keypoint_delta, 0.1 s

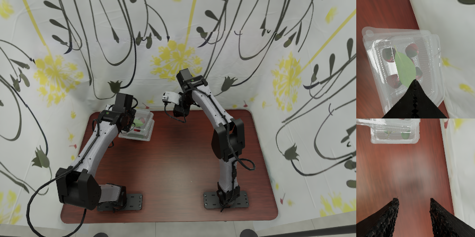R -15 780 550, -36 92 13, 19 -6 98, 44. L -245 770 509, -11 81 57, 36 -50 79, 0. Camera 969, -1 84 55, 100 1 0

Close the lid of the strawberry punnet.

R500500500499500496501500504 L500526499499497503496501496
